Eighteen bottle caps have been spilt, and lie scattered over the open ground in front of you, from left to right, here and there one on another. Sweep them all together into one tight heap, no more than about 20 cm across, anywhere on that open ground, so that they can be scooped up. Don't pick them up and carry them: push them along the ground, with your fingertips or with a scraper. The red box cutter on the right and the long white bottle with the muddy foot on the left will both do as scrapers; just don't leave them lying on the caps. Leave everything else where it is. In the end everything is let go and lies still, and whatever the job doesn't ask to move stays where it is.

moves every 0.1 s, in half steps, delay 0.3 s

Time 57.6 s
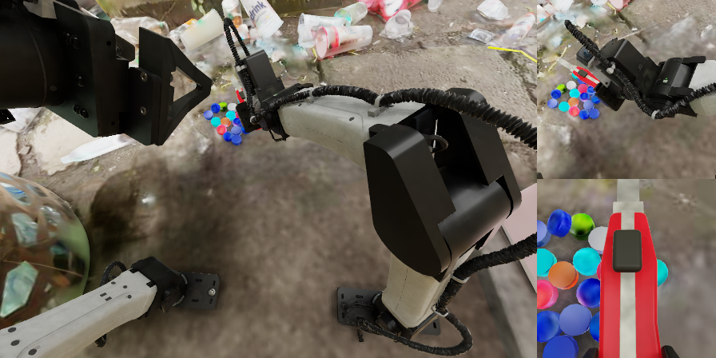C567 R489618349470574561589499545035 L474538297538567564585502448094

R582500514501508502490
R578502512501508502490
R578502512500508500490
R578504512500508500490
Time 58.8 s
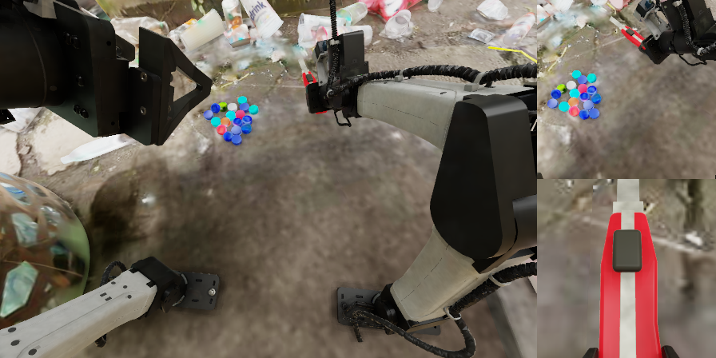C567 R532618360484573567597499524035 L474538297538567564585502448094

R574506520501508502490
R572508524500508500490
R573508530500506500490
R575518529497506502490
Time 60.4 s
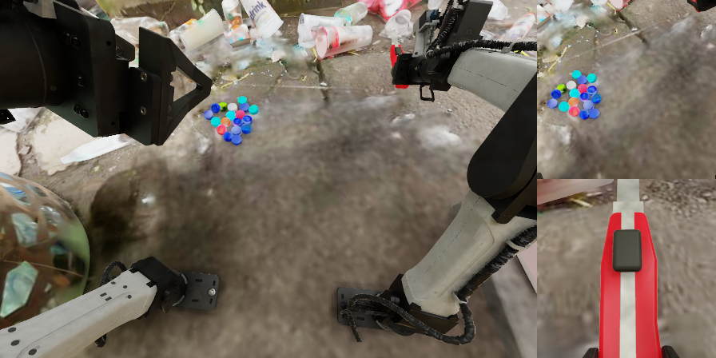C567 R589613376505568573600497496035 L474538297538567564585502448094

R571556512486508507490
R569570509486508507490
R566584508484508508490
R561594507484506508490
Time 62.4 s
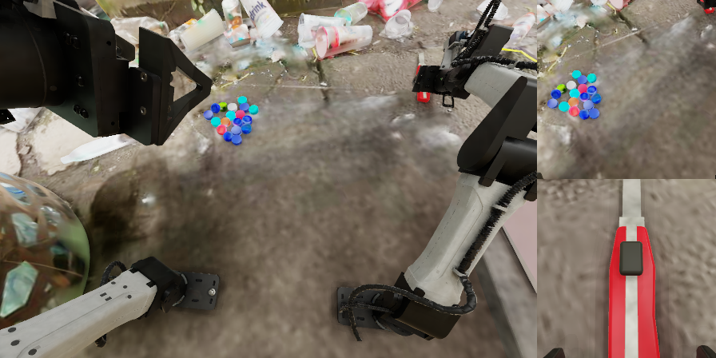C567 R616627381513571569598498483079 L474538297538567564585502448094

R478506447482498510500
R479560466479496512500
R478584471475496512500
R480576475478496510500
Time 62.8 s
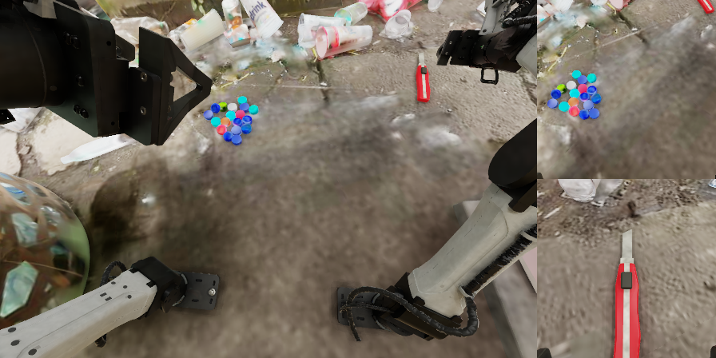C567 R616599375516564575598496482089 L474538297538567564585502448094

R483566478481496511500
R484564480482496510500
R484564480482498510500
R484564480482498510500
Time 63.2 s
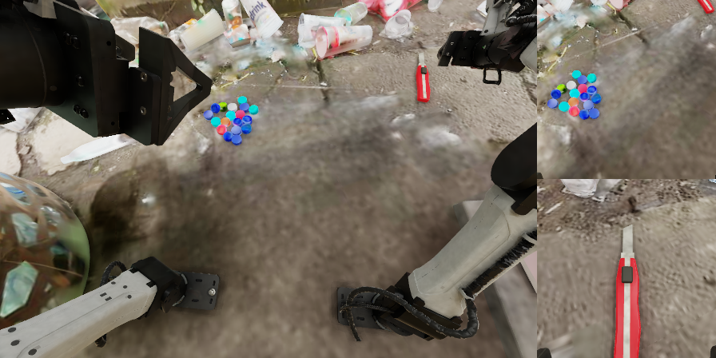C567 R616602374515567573598497482089 L474538297538567564585502448094

R484562480482498510500
R485560481482498510500
R485560481482498510500
R485560481482498510500
R485560481482498510500
R485560481482498510500
R486556483484498508500
R488548489488498508500
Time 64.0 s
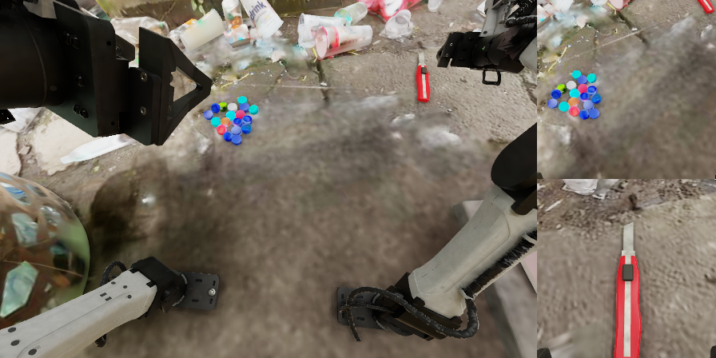C567 R615602373515567572598497483089 L474538297538567564585502448094

R491538494492498506500
R494530499495498503500
R494528499495498503500
R494528499495498503500
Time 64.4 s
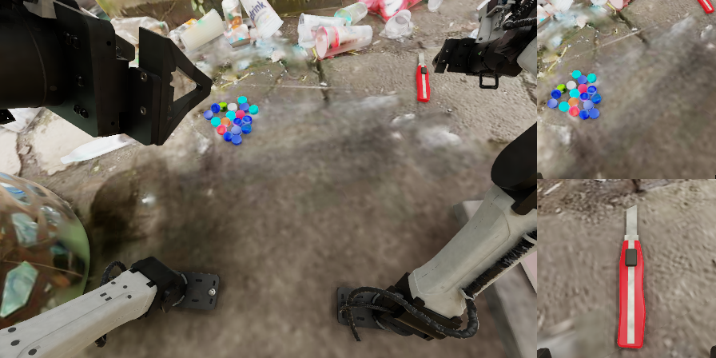C567 R614605371513571569599499483089 L474538297538567564585502448094

R496528498495498503500
R496528498495498503500
R496528498494498502500
R497526499
R497526499
R497526499
R498524501
R498524501
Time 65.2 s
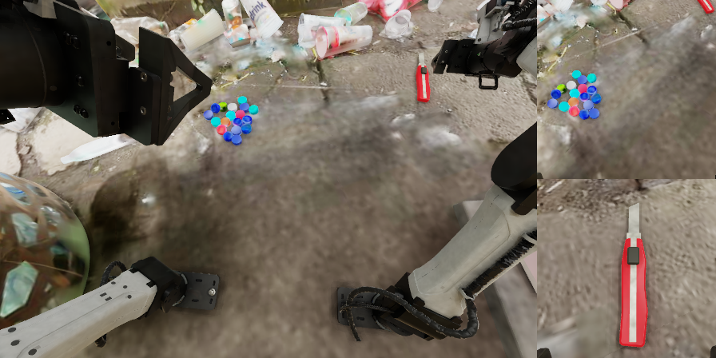C567 R614606371512571569599499484089 L474538297538567564585502448094

R498524501
R498524501
R498524501
R498524501
R498522501
R498514501
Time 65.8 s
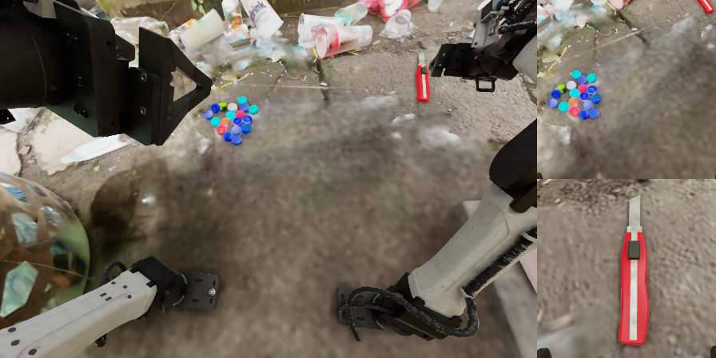C567 R614608371512572568599499484089 L474538297538567564585502448094

done
